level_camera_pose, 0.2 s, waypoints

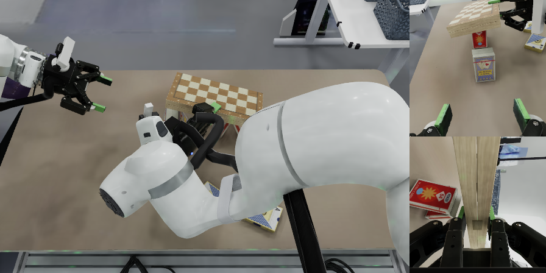R 22 621 471, 55 26 80, 18 -97 19, 29. L -255 642 538, 86 50 -3, -4 0 -100, 88. Camera 778, 0 84 54, 100 0 0
R506655368555526580518403519029 L436661385586550497496500400088

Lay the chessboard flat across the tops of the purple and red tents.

R502657368549513586509401509000
